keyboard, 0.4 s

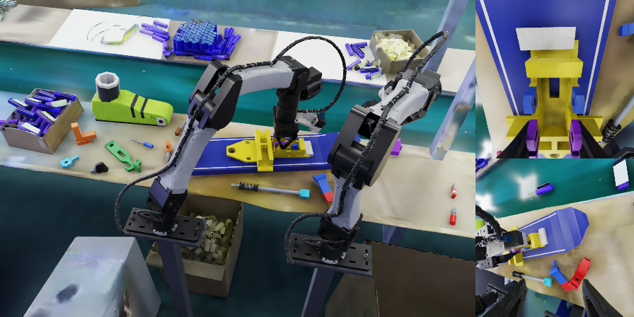R 336 781 812, -34 81 48, 86 47 -18, 64. L 133 893 879, -3 100 -1, 4 -1 -100, 49. Camera 970, 0 74 67, 100 0 0

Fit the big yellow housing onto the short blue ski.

R> x1 L> d2 r6 j1 x43
